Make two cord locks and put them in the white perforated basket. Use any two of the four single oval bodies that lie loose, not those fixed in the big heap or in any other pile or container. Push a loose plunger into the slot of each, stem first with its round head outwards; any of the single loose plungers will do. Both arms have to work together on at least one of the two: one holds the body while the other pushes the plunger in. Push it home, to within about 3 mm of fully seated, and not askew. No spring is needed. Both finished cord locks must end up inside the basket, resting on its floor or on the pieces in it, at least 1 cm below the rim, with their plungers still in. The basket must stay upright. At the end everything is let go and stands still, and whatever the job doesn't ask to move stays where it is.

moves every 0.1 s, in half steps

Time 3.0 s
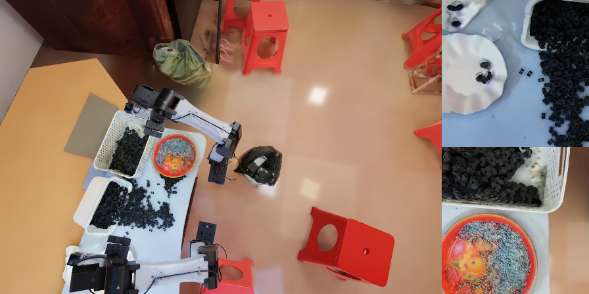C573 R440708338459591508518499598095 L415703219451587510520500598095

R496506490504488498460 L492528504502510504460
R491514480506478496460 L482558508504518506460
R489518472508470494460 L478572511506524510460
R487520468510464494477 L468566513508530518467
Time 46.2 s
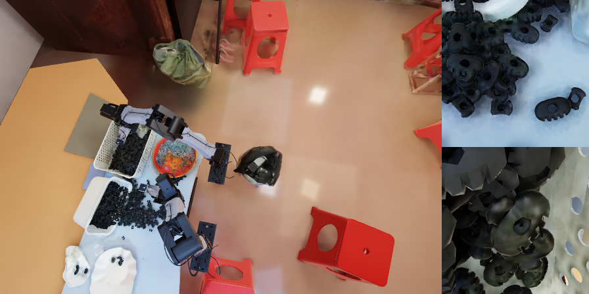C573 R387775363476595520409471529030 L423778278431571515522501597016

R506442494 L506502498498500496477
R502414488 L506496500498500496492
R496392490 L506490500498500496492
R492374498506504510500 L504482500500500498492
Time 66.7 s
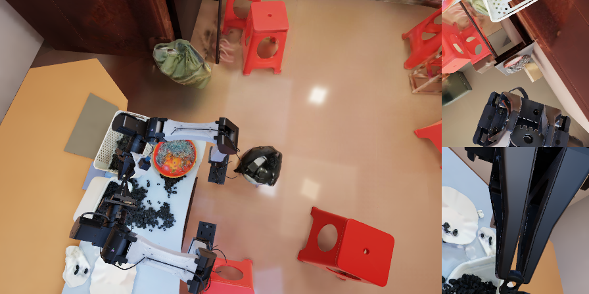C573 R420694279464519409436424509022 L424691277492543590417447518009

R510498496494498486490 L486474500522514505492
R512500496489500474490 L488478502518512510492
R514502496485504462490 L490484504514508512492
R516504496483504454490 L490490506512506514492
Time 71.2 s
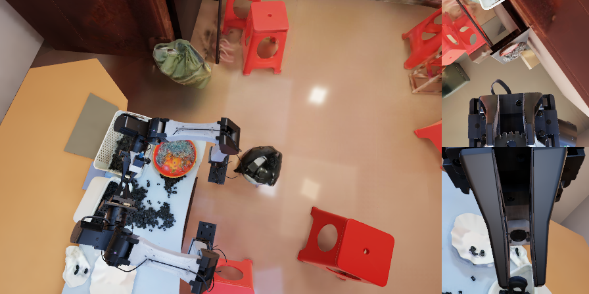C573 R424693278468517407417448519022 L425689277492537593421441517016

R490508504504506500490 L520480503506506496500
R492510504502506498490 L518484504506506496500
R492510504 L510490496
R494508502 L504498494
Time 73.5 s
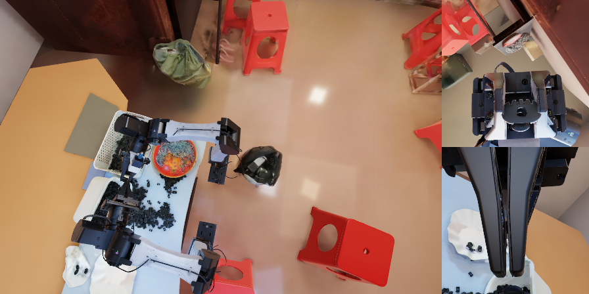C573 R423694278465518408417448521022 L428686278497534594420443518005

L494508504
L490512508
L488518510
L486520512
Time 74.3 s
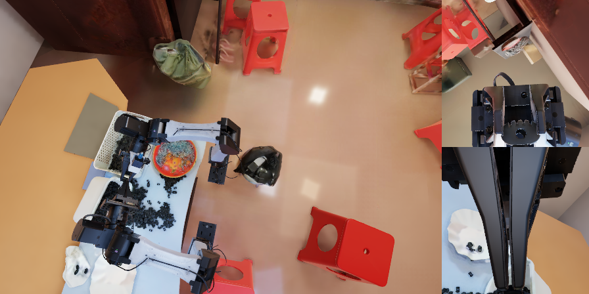C573 R423694278465518408417448521022 L426689278495535594420442518005

L499476468500490500500
L491470442496478502500
L484472430494474502500
R489508528510504494490 L488474428494474506540
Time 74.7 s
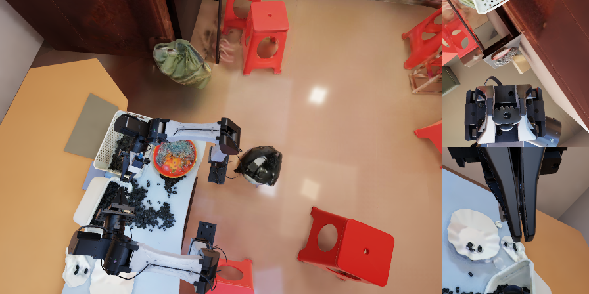C573 R423694278465518408417448521022 L423686270485537592419443510015

R477516555518508490490 L488480430492474506540
R466520577524512485490 L484488428492474504523
R478526561520510485490 L491490450494482504500
R485542558524508481490 L489492450494482504500
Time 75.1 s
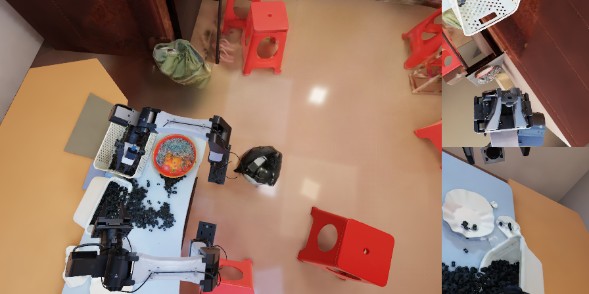C573 R418695288462527412416450521022 L419685259472540587418442501047

R486548562525510479490 L485496446492480504500
R474548577529512479490 L474494433490474506500
R482544562524510481490 L483494452492480506500
R485546558526510481490 L481498454492480506500
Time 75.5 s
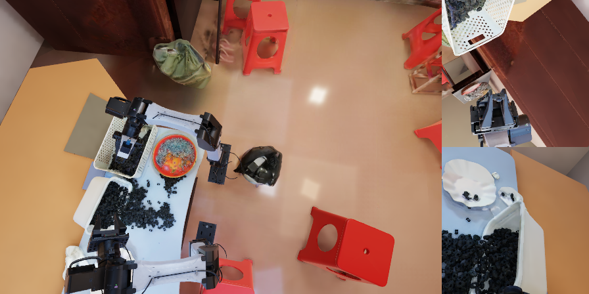C573 R413700298459539418414454521022 L415686250461543582419441493047

R484548562527510479490 L477502449492478506500
R474550579529512479490 L468504435492472506500
R480544565524510481490 L475504451492480506500
R484550562523510479490 L473506455492480508500
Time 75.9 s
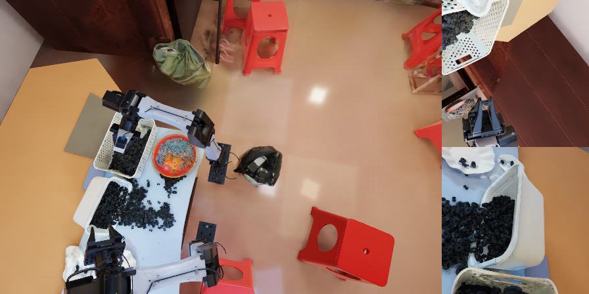C573 R409705307458551425412457520022 L411687241451545575421440485047

R486552564525510479490 L467512449492478508500
R476554579529514479490 L458516437490472508500
R482548564524512481490 L467508451492478508500
R482552564523512479490 L479498475496488506500
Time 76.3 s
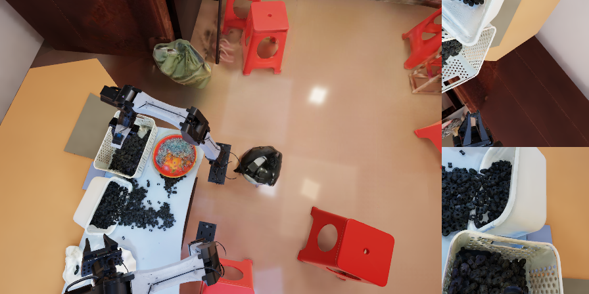C573 R405711316457562434410461521022 L407690233443548567424439479047

R482554566525512479490 L490494490498494506500
R474558579529514477490 L494494496
R484552564524510481490 L494494496
R484554564523512479490 L496494498
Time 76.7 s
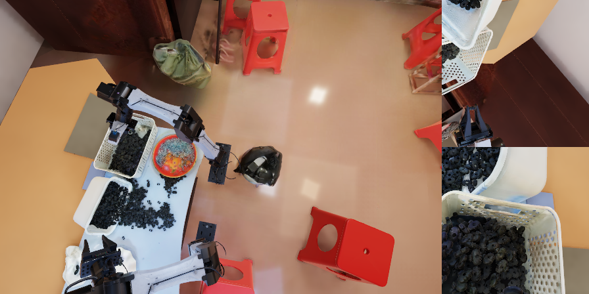C573 R401718325459572444409465522022 L406690232442547566425438478047

R486558568525512477490 L496494498
R478564579529514477490 L498496498
R486556564523512479490
R488562564523514477490
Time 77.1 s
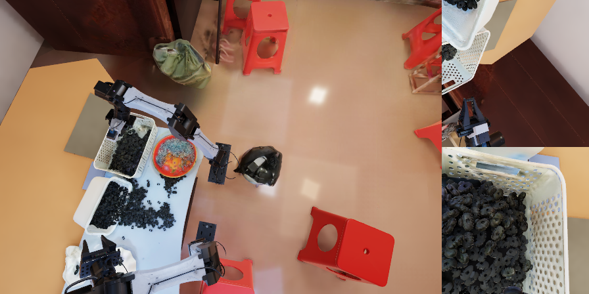C573 R397724333461579453408468522022 L405689232441547565426437477047

R486562566525516477490
R480566573527518477490
R486560564522516481490
R489558554522514483490
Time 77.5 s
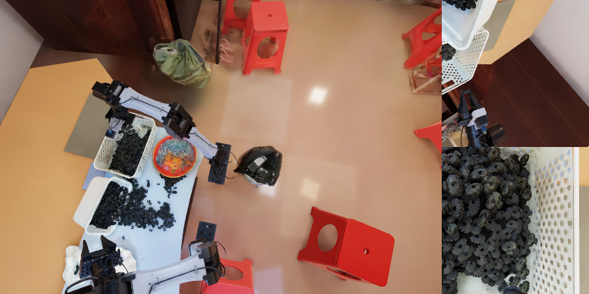C573 R395732340466587464407474524022 L405689232440546565426437477047

R493552546520514485490
R495552540518512486490
R497558532514512484490
R499558528512510484490
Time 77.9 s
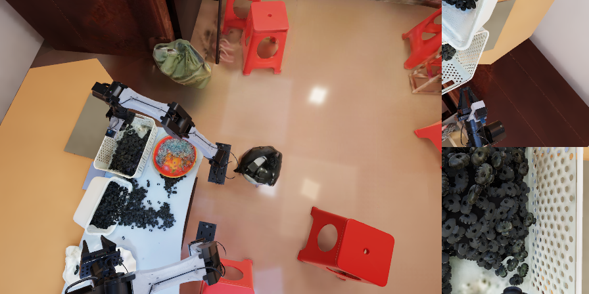C573 R393737345467591474407474527022 L405689232440546565426437477047

R501552526510508486490
R501546522510508488490
R501544520508506488490
R500542518508506488490
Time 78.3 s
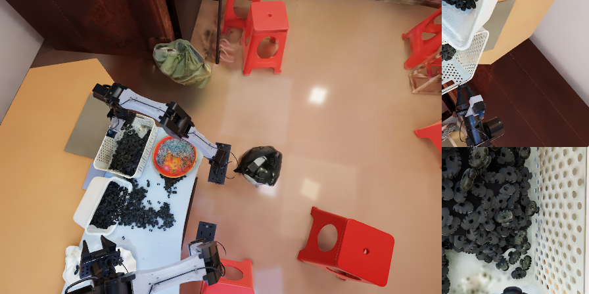C573 R393740347469592478407475529022 L405689232440546565426437477047

R500542516508506488490
R502538512506506488490
R502534508504504488490
R502528506504502490490
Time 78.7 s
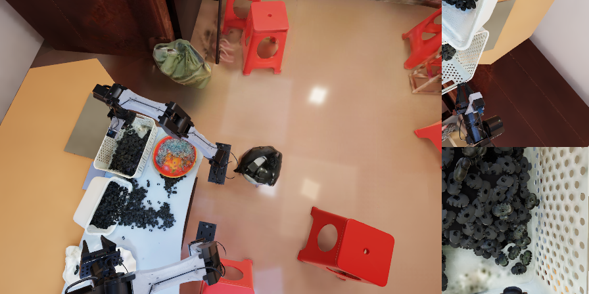C573 R393742349470593481408476530022 L405689232440546565426437477047

R502526504502502490490
R502524502502502492490
R502522502502500492490
R502520502502500492490
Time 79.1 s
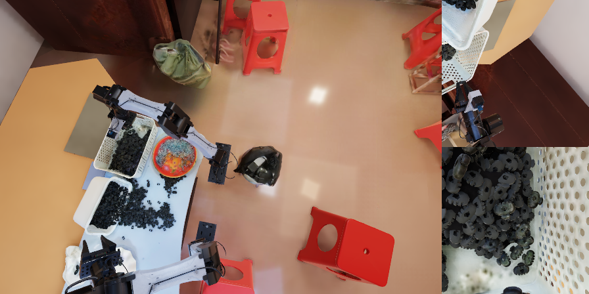C573 R393744349471594481407478530022 L405689232440546565426437477047

R504514502
R502504502
R500494502
R500492500
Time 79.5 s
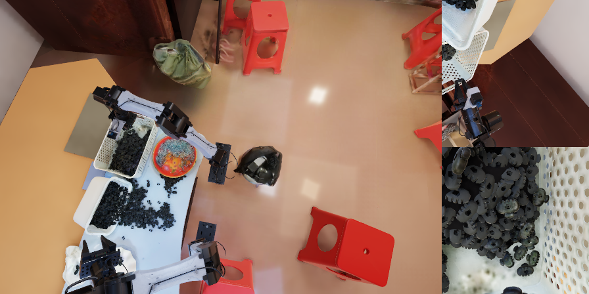C573 R393746349473595482407480530022 L405689232440546565426437477047

R500492500
R500492500
R500494498
R502496498
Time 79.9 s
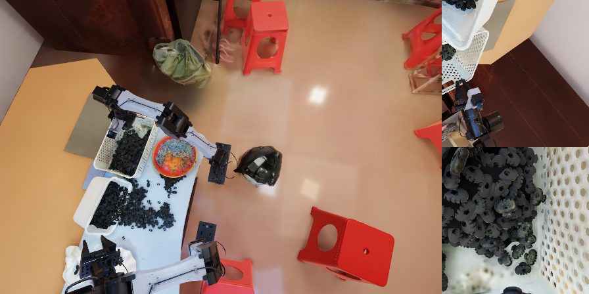C573 R393745350473595482407479530022 L405689232440546565426437477047

hold
hold
R504528506504502494490
R508558512510502486490
R510586518515504480490
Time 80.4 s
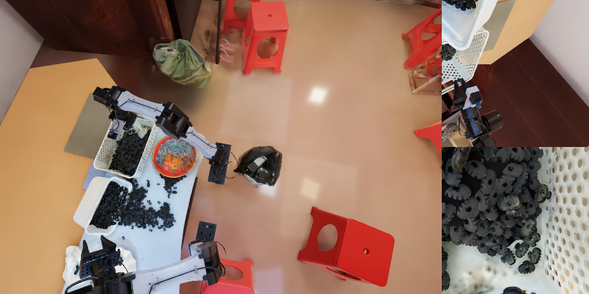C573 R394748350476596484406481530022 L405689232440546565426437477047

R506574516514502484490
R507584520514504482490
R505580524516504484490
R507584524516504482490
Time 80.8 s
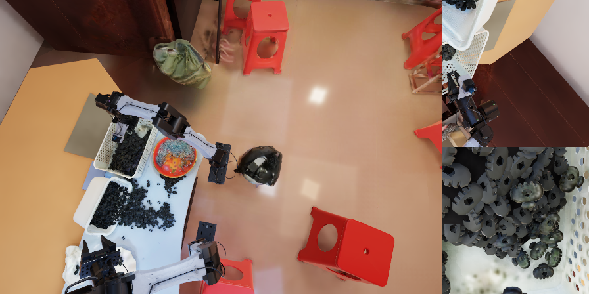C573 R394757352483598490406487530022 L405689232440546565426437477047

R509580522516504482490
R506560516512504488490
R504548516510502492490
R500540518508502496490
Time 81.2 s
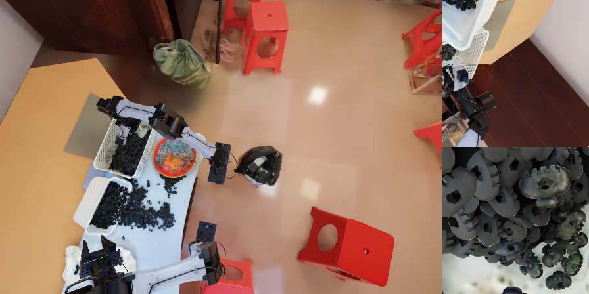C573 R395765354489599497405491530022 L405689232440547565426437477047

R500542518508502496490
R504546514506502494490
R504544514506502494490
R504536510504502494490
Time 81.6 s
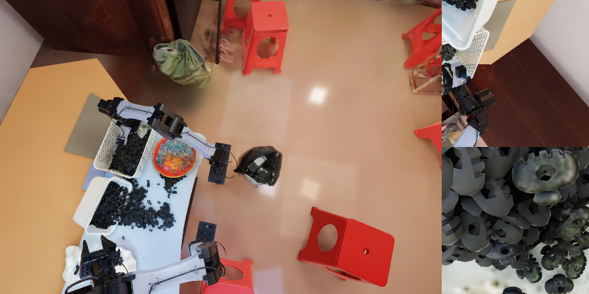C573 R395769356490599499405491530022 L406689232440547565426437477047

R504534510504502494490
R506534510504502494490
R504536512506502496490
R506532508
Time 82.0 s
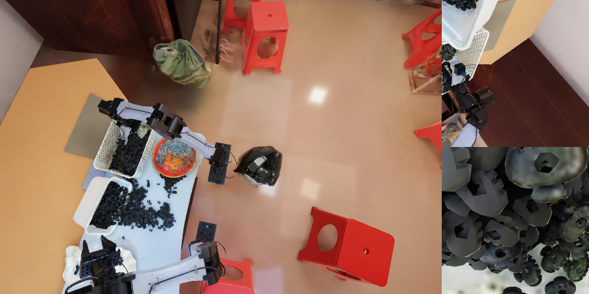C573 R394771357491600502405491531022 L406689232440547565426437477047

R506528506
R506522504
R504520504
R506520502
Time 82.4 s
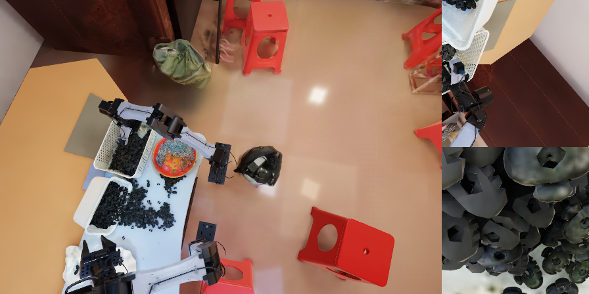C573 R394772357491600503405490531022 L406689232440547565426437477047

R506520502
R506518502
R506516500
R506514498
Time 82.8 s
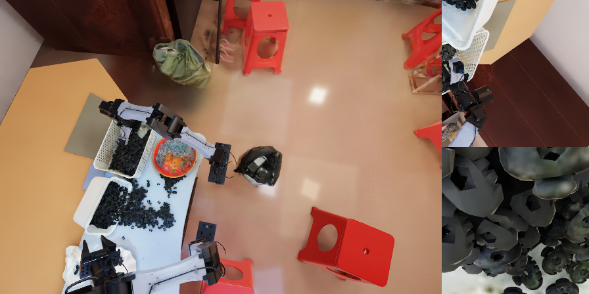C573 R394772358490599504405490531022 L406689232440547565426437477047

R506512496
R508512496496500496490
R508510496496500496490
R508510496496500496490
R506510496
R506510496
R506510496
R506508496
R506508496
R506508496
R506508496
R506508496
R506508496
R506508496
R506504494
R506500492494498496490
R506500492494498496514
R506500492494498496509
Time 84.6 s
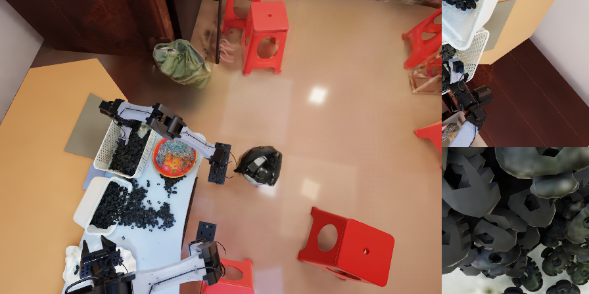C573 R394773358490599504406489531027 L406689232440547565426437477047

R508500492496498498507
R516502488494498494500
R514502490496498494500
R514500490496498494500
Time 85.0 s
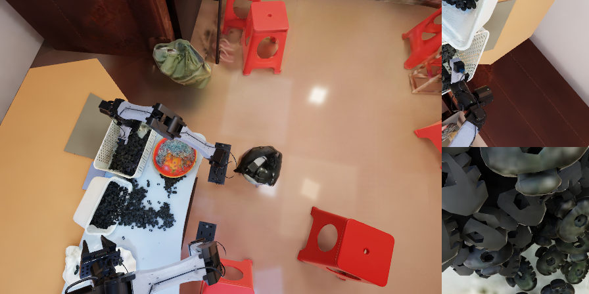C573 R393773359490599504406489531030 L406689232440547565426437477047

R514500490496498494500
R512490490496498494500
R512480490496498494500
R512456488496500496500
R506432488
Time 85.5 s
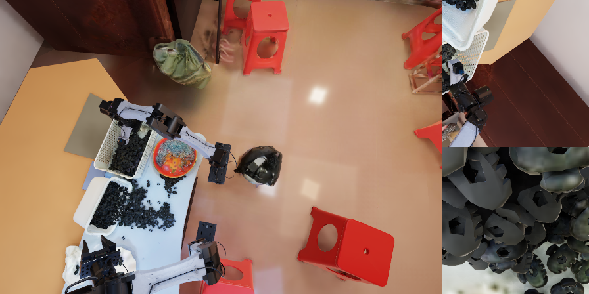C573 R397772357495600500405495531030 L406689232440547565426437477047

R495390480
R479350479506500510500
R464346483503498528527
R466362485493498540527
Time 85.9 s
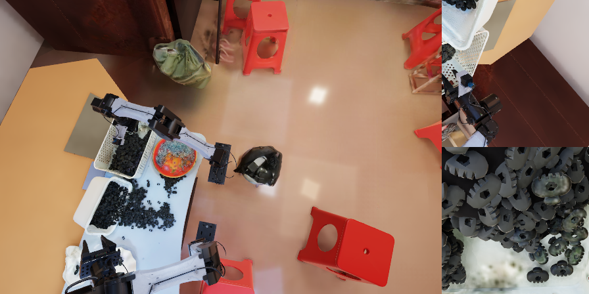C573 R397758351498600494404500529049 L406689232440547565426437477047

R476384489485498546514
R466370491483498556500
R456352499486498566500
R450346501486498572500
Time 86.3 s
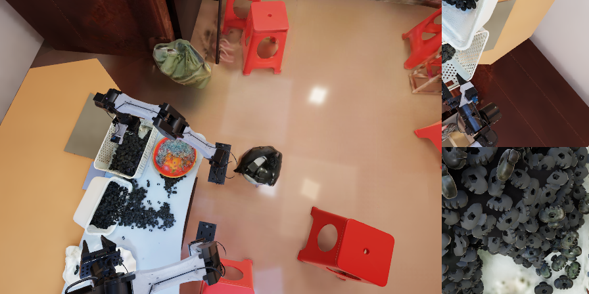C573 R399750345488596477405496530056 L406689232440547565426437477047

R452374505496496562500
R452400513505498552500
R453422521513498542500
R457430525517500538500
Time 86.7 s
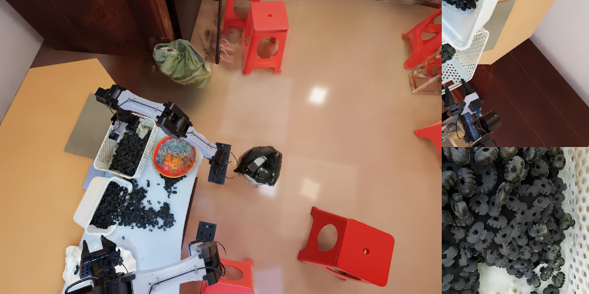C573 R398744343480593468405490531056 L406689232440547565426437477047

R459430529519500536500
R459430531521502535500
R461432529519502534500
R467440527517502530500
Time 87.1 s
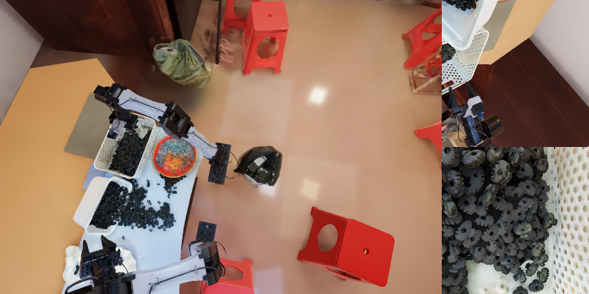C573 R396739344472592471407481530056 L406689232440547565426437477047

R473458523515502522500
R482486516508502512500
R490504510
R494510506
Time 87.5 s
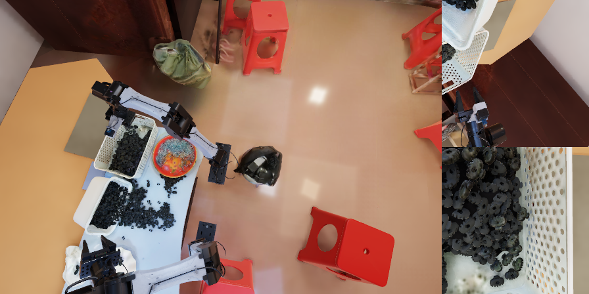C573 R393735346464590476409472529056 L406689232440547565426437477047

R500510504
R502510502
R502510500
R502510500
R502510498
R502510498
R502510498
R502510498
R502510498
R502510498
R502508498
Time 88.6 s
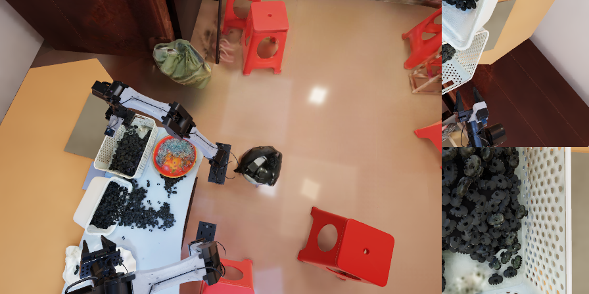C573 R393735346464590476409472529056 L406689232440547565426437477047

R502508498
R500506498
hold
hold
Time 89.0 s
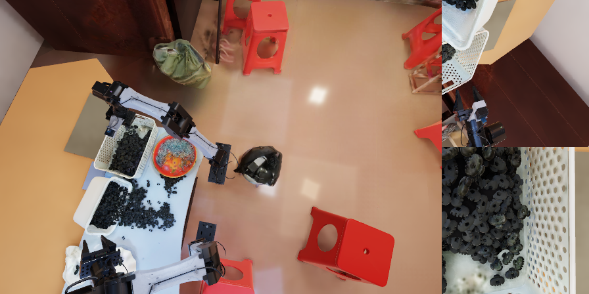C573 R393736346465591476408473530056 L406689232440547565426437477047

hold
hold
hold
hold
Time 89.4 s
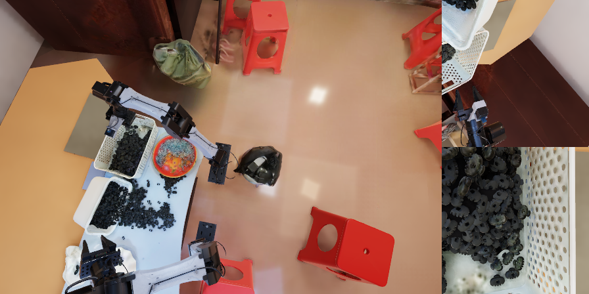C573 R393736346465591476408473530056 L406689232440547565426437477047

hold
hold
hold
hold
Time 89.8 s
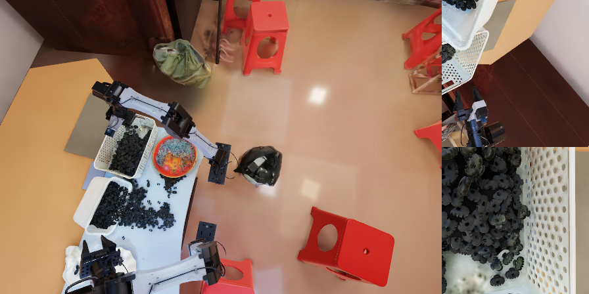C573 R393736346465591476408473530056 L406689232440547565426437477047

hold
hold
hold
hold
